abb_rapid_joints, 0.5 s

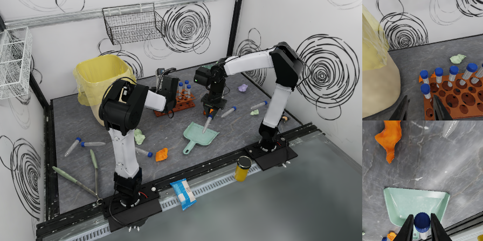R joints 35 89 61 -59 -6 86, 213 -137 82, -3 11 -99, -78 -62 -5, 20. L joints -46 98 53 17 -43 -9, 389 61 162, 94 0 -34, -7 -98 -18, 30. Camera -439 297 792, 66 -29 -69, -40 -92 0
T_ROB_R: MoveAbsJ [34.6,89.5,61.0,-59.4,-6.3,85.9], vmax, fine, tool0;
T_ROB_R: g_MoveTo 20.2;
T_ROB_L: MoveAbsJ [-46.0,98.1,52.6,17.4,-43.0,-8.6], vmax, fine, tool0;
T_ROB_L: g_MoveTo 30.3;

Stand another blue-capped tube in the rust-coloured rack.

T_ROB_R: MoveAbsJ [39.2,87.5,68.0,-61.9,10.4,87.3], vmax, fine, tool0;
T_ROB_R: g_MoveTo 5.6;
T_ROB_L: MoveAbsJ [-44.8,84.7,46.0,3.2,-29.4,12.7], vmax, fine, tool0;
T_ROB_L: g_MoveTo 30.6;
